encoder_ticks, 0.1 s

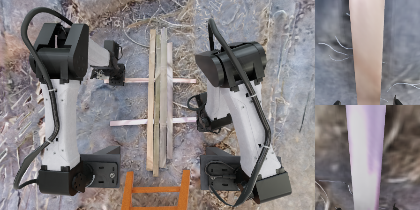R joints 18 167 37 38 0 107, 160 -175 63, -1 0 -100, -100 -2 1, 45. L joints -3 170 86 -9 1 -92, 359 210 40, -4 0 -100, 100 -2 -3, 45. Camera 156 -14 865, 9 5 -99, 0 -100 -5
2256,3945,2474,2483,2050,3263,45,2019,3983,3032,1946,2058,1004,45

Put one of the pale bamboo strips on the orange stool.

2255,3965,2489,2488,2058,3263,45,2019,3999,3043,1957,2058,1004,45
